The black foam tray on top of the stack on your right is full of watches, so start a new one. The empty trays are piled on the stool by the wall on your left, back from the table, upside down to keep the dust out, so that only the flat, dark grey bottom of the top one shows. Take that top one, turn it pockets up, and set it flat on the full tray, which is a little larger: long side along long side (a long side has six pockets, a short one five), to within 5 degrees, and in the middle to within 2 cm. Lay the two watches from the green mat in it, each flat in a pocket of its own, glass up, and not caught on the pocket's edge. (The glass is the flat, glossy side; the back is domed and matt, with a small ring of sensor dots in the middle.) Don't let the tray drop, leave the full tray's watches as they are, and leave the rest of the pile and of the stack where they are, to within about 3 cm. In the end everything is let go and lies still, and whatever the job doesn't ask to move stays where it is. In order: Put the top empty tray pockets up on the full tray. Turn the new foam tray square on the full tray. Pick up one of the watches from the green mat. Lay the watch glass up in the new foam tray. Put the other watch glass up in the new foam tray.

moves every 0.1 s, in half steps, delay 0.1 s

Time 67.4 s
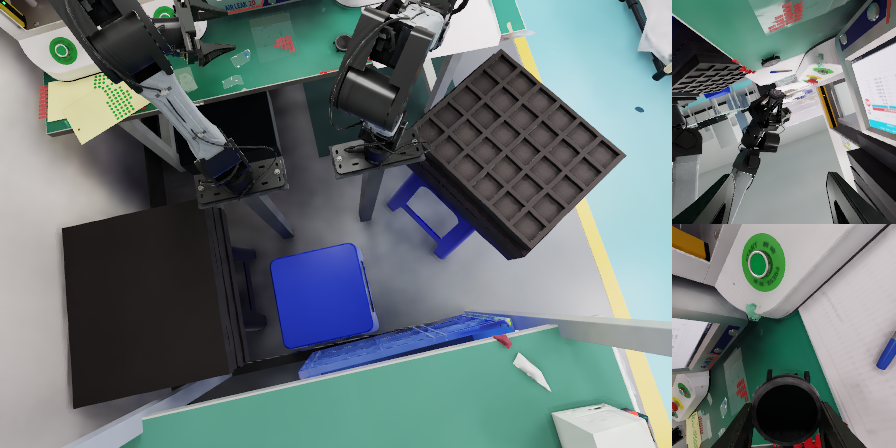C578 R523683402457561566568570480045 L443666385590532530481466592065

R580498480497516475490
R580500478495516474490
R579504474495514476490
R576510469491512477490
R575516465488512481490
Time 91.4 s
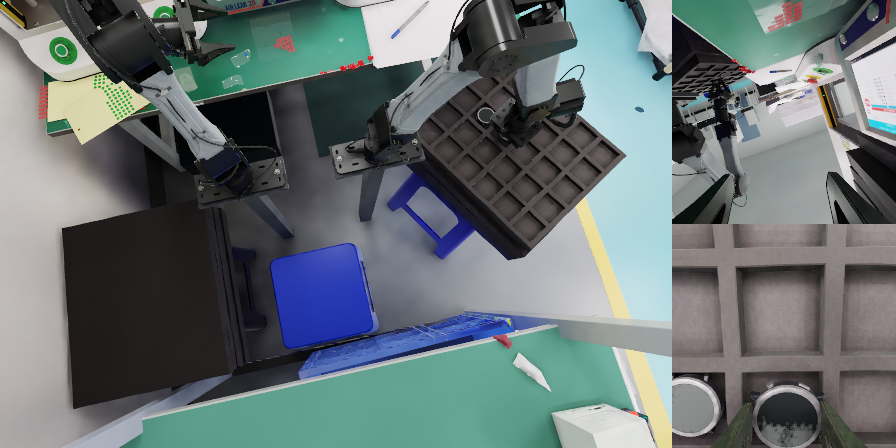C578 R606725353522595520566500425046 L443666385590532530481466592065

hold
R495500503
R493500505
R493500503
R494502499
R495502497
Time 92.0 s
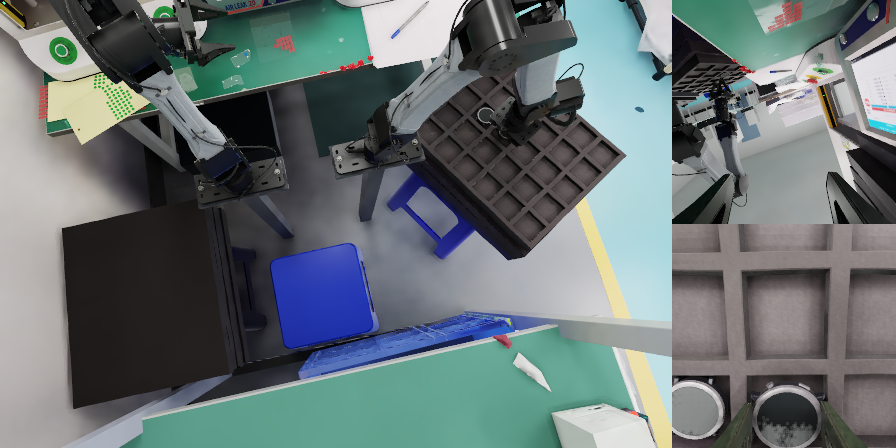C578 R606725354522595520566500425046 L443666385590532530481466592065

R493502496
R493502496
R493502496
R493502496
R492502498
R496500499
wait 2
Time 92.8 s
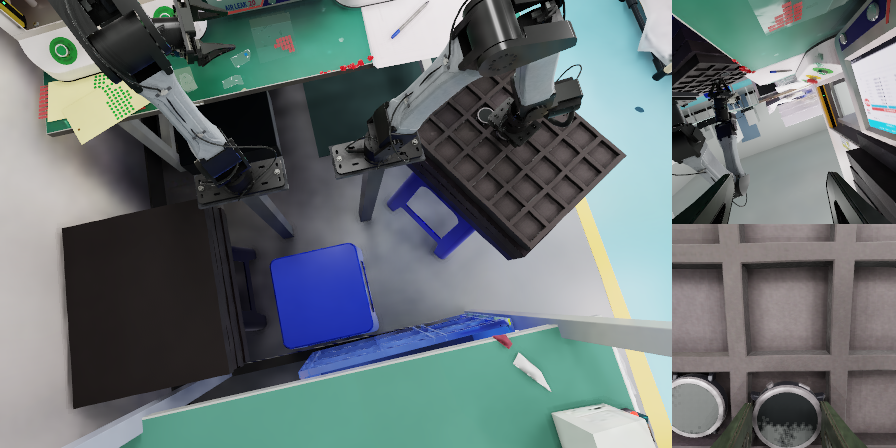C578 R605726353522596519566500425046 L443666385590532530481466592065

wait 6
R504494501500500498514
R506490501500500498512
R524458503503500488507
R543426507504500480500
R543394507504500480500
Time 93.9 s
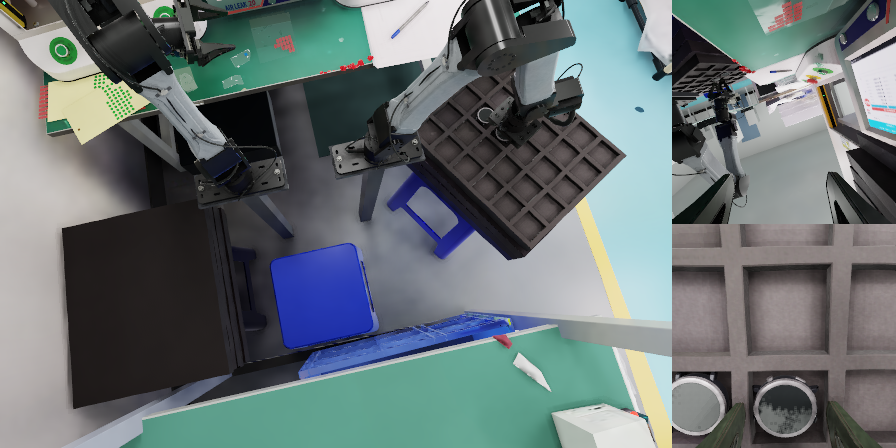C578 R606722354524595520566499425057 L443666385590532530481466592065

R540382506503500484500
R528392504502500490500
R516404501501500496500
R506440501500500500500
R510464502500500498500
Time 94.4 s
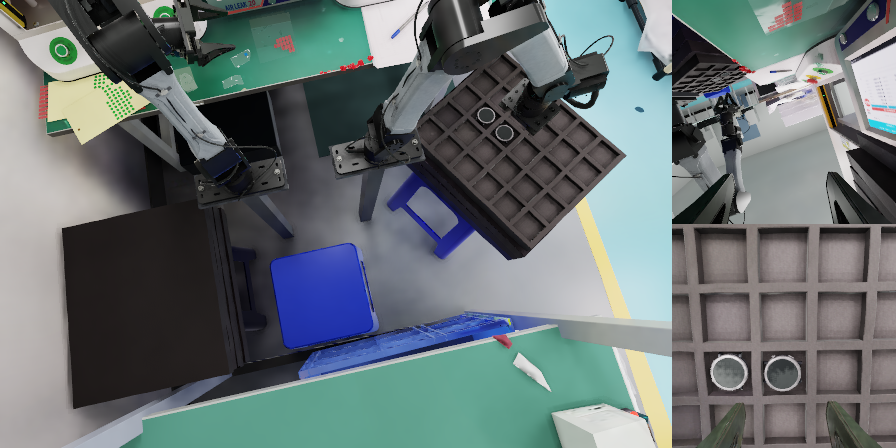C578 R605705354524595520566499425057 L443666385590532530481466592065

R508480502500500500500
R504482501500500502500
R508482502
R518480502
R520478502501500494500
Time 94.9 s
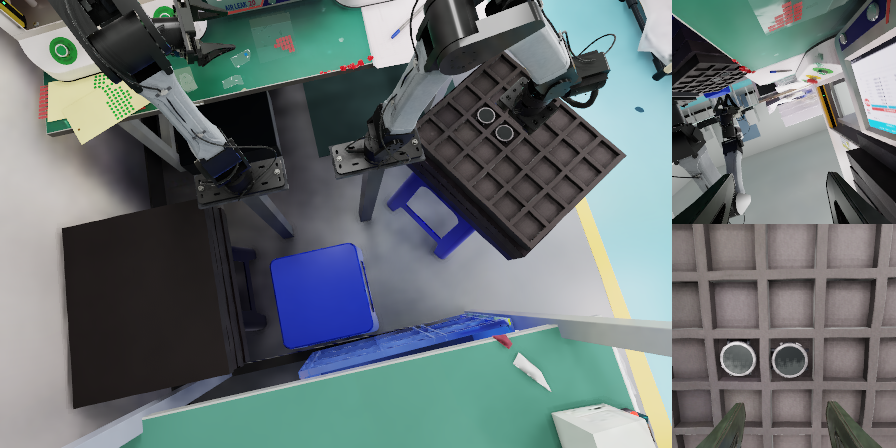C578 R603706353519596519566502425057 L443666385590532530481466592065

R520478502501500494500
R520478502501500494500
R522478503502500492500
R524478503502500492500
R520482502501500494500
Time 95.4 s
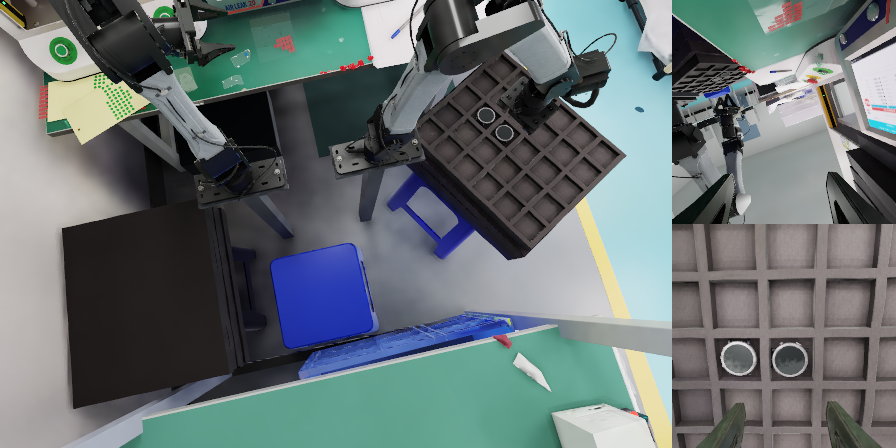C578 R604705353520596519566501425057 L443666385590532530481466592065

R512488501
R504496501
R500498500
hold
hold
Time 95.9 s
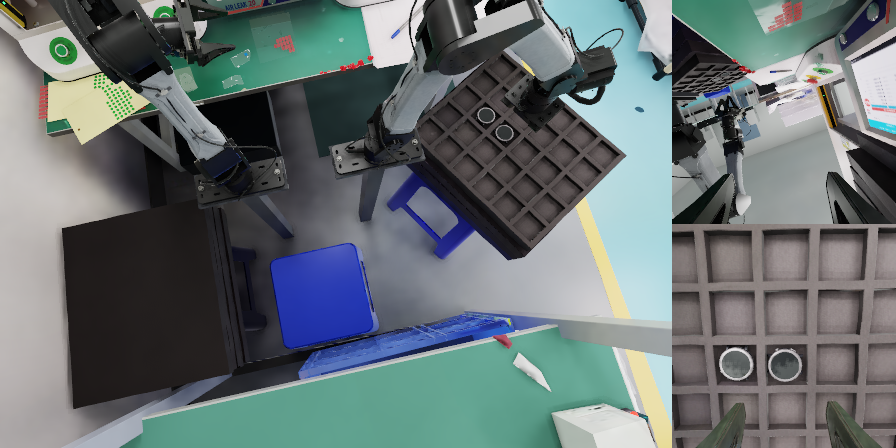C578 R605703354521596519566500425057 L443666385590532530481466592065

hold
hold
hold
hold
hold
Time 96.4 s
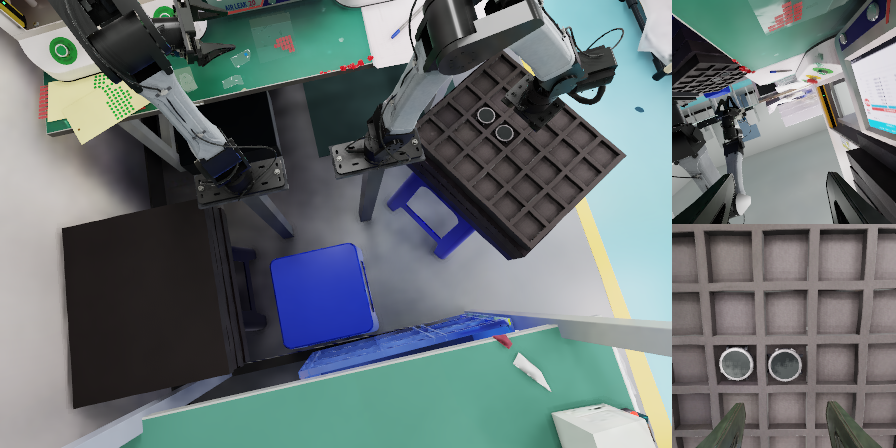C578 R605703354522596519566500425057 L443666385590532530481466592065

hold
hold
hold
hold
hold
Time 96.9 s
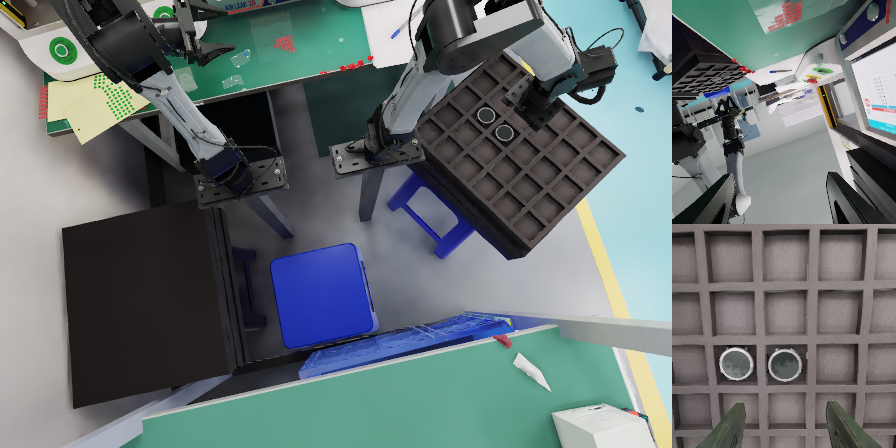C578 R605703354522596519566500425057 L443666385590532530481466592065

done
